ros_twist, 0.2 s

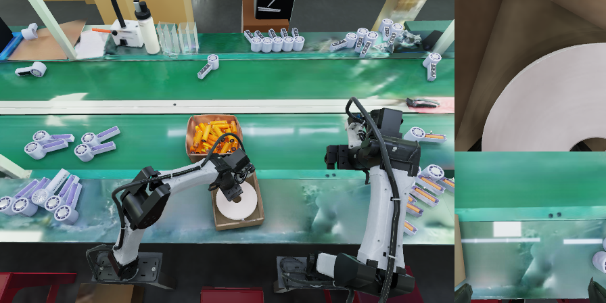R 274 -357 298, 46 0 -89, 1 -100 1, 92. L 293 -27 19, 13 -15 -98, -83 -56 -2, 66. Camera -104 -45 946, 52 3 -85, 3 -100 -2

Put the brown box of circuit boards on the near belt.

right_twist: {linear: {x: 0.000, y: 0.000, z: 0.000}, angular: {x: 0.00, y: 0.00, z: 0.00}}
right_gripper: {position: 0.051}
left_twist: {linear: {x: 0.001, y: -0.010, z: 0.117}, angular: {x: 0.02, y: -0.02, z: 0.00}}
left_gripper: {position: 0.024}
